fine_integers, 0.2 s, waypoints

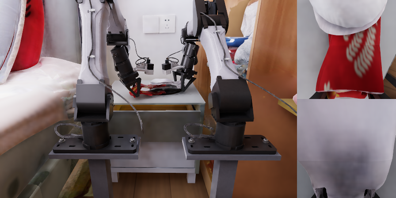R 454 -97 21, -11 27 -96, 93 38 0, 55. L 368 103 26, 12 -30 -95, -92 -40 1, 55. Camera -416 13 285, 94 4 -35, 4 -100 -2
45390,-9715,2079,-16092,-23958,-2341,5492,36812,10332,2619,24433,-16026,3948,5473

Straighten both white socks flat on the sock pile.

45395,-9688,2119,-16087,-23970,-2347,4341,35938,12617,2777,24736,-16311,3303,1389
